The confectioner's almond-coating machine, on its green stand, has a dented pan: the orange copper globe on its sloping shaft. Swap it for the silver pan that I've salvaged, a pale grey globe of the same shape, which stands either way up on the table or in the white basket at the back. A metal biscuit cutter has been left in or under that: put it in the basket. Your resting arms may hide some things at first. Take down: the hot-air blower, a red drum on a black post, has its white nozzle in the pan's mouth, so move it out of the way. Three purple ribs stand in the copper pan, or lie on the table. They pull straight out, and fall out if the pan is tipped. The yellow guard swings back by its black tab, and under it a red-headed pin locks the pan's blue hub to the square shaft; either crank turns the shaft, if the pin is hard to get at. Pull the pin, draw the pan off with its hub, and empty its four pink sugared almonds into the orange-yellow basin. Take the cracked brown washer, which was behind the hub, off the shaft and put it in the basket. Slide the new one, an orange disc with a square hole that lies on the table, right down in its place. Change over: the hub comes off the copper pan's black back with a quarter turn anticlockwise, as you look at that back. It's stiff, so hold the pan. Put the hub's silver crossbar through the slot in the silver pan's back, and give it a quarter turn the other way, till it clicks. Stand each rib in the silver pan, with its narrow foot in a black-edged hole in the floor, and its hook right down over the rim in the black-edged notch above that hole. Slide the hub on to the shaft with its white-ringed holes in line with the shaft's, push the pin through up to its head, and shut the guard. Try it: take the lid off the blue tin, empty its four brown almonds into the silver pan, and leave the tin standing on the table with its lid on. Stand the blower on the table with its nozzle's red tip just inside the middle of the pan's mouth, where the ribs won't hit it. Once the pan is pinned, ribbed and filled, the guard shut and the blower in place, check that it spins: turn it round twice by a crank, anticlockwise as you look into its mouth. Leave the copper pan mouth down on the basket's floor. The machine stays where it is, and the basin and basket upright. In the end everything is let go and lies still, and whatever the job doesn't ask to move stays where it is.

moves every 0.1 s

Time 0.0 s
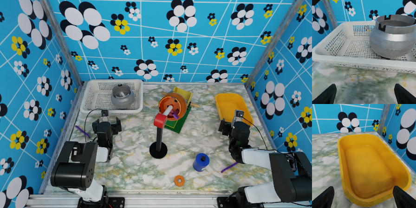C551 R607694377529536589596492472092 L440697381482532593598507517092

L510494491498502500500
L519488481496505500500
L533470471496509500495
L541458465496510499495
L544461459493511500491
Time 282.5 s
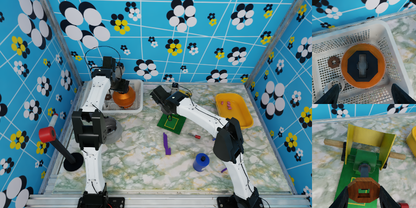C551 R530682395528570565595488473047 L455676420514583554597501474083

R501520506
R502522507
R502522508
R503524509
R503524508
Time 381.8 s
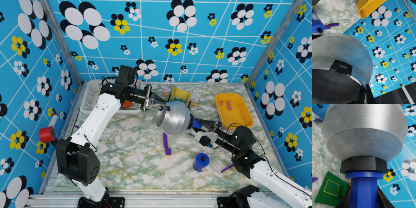C551 R542656350421503562531416544036 L514637361595531497520444580004

R501499501502502498490
R501499501502502498490
R501499501502502498490
R501499501502502498490
R501499501502502498490
R501499501502502498490
R501499501502502498490
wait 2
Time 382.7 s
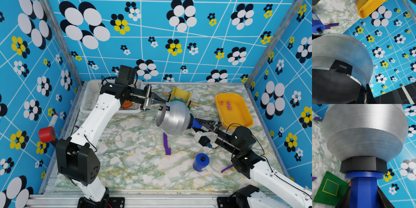C551 R542656350422503563530415542036 L514637361595530498520444580004

R498496497502499502490 L501501500
R494493495502498505490 L503503499
R490486490504495507490 L505505499499501501496
R486479486506492508490 L508508498499502501496
R485477484507491507490 L508509498
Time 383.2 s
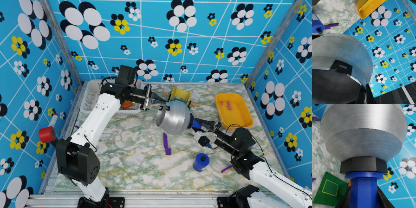C551 R542656350423502564533415542036 L514637361595530498520443580004

R485475483508490507490 L509510497498502501496
R485475484506489507490 L509510497498502501496
R486475484505488506490 L510510497499503502496
R486475484502487506490 L510510497499503502496
R486475484498485506490 L509510497499503502496
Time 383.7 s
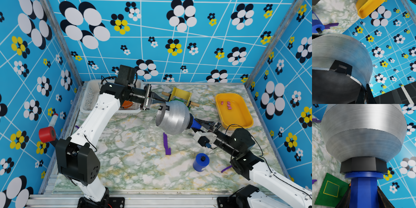C551 R542656349423502564534417544036 L514637361595530498520444580004

R487475485495484506490 L509510497499503502496
R487474486492483505490 L510510497499502501496
R487475487490482505490 L510510497499502501496
R487475487488482505490 L510510497499502502496
R492485491484485504490 L506509498
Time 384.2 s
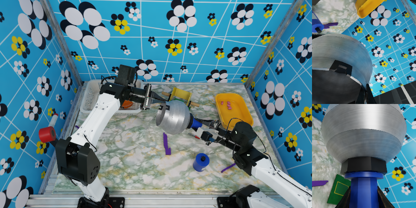C551 R542655349419511557532426559036 L514636361595530498519444580004

R496494496481488502490 L503506498499501501496
R499500498481490501490 L502502496506503501496
R502505500481493499490 L501499495513505500496
R501505499482493500490 L502497492518507500496
R500503497483493500490 L502495490522509499496
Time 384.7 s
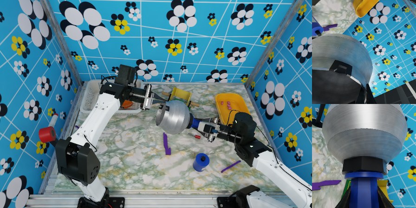C551 R542656350414521547526439575036 L514635361596529497522436574004

R500503497483494501490 L503495489525509500496
R500503496483494501490 L503494487526509500496
R499502496482493501490 L503494486527509500496
R499502496482493502490 L502493485528509500496
R499502495482493502490 L502494484528510500496
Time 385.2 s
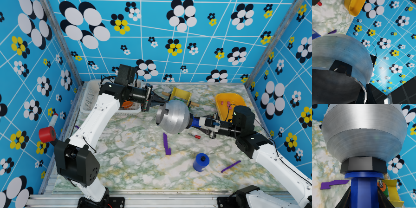C551 R542656350412527539522451584036 L515633358596528495526418551004

R500503494482493502490 L502496484527510500496
R500502494485494501490 L502497487521507500496
R499501494485494502490 L502496486521507500496
R499501493485494502490 L502496485522508500496
R499502493486494502490 L501498487519507500496
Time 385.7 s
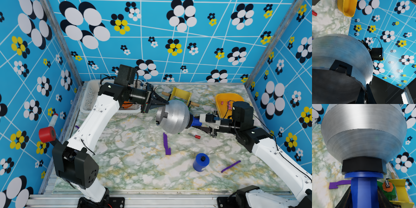C551 R542656351410531532519461590036 L515632356596528494529409529004

R500502493487495502490 L502499488516506500496
R500502493488495502490 L502499488514506500496
R500501493489496502490 L502499489513505500496
R499501493490496502490 L501499489511504500496
R499501493491496502490 L501500491509503501496
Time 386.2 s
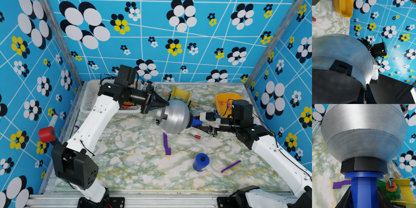C551 R542656351410532529517466592036 L515632354596529493529406518004

R499501493491496502490 L501500492507503501496
R500502494491496502490 L501500493505502501496
R500501494492497501490 L501500493505502501496
R500501494493497501490 L502500494505502501496
R500501494493497501490 L502500494504502501496
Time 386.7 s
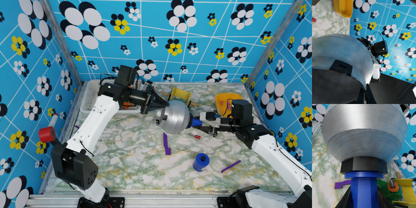C551 R541656350409532528517467593036 L515632354595529493530406516004

R500501495493497501490 L502500494504501500496
R500501495493497501490 L501499494504501500496
R500501495494497502490 L501499494504501500496
R500501495494497502490 L502500494504501501496
R500501495494497502490 L502500495504501501496
R500501495494497502490 L502500495504501501496
R500501495494497502490 L502500494504501501496
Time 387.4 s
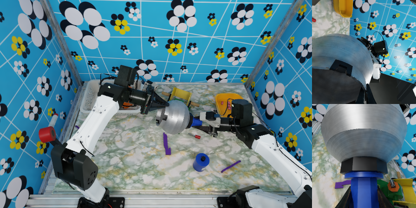C551 R542656350409533527517468593036 L515632354595529493530406516004

R500501495494497502490 L502500494504501501496
R499501495495497501490 L501500495504501500496
R499500496496498501490 L501499495504501500496
R499500496497499501490 L500499495504501500496
R499500497 L500499495504501500496
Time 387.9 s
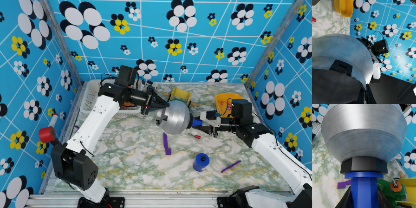C551 R542657350409533525516471594036 L515632353595529493530406516004

R499500497 L501499495504501500496
R499500497 L501499495504501500496
R500500497 L500499495504501500496
R500500497 L500499495504501500496
R500500497 L500499495504501500496
R499500497 L500499495504501500496
R499500497 L500499495504501500496
R499500497 L501499496504501500496
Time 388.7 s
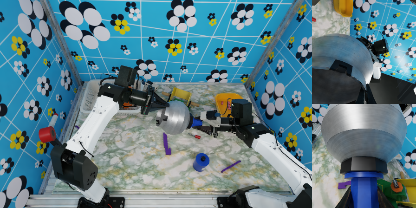C551 R542656350409532525515472595036 L515632353595529493530406515004

L501500497504501500496
L501500498503501500496
L501500498503501500496
L501500498503501500496
R505507502496503498521 L501498497503502499496
R510514504494506496521 L502497495503503498496
R522510499494506496518 L502497495503503498496
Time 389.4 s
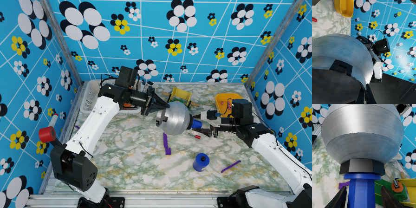C551 R542657350409532525516474595055 L515633352595530492531406514004

R534505494494505496500 L501494496502503497496
R540505495495504496500 L500491498502502497496
R540506496497502497500 L500491498501502497496
R527521507497501497495 L500491497501502497496
R514536515495499498495 L500490498501502496496
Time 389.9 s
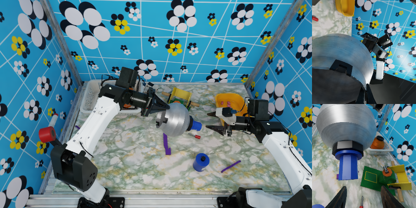C551 R557655352411533531524476594053 L515634352595531492532406514004

R506546523494499498500 L500489499502502496496
R504538519496500498500 L500489499502502496496
R503537521499501497495 L502490498507503498496
R504537525500502497495 L503491497512504500496
R504544531498503497500 L504492497516505502496
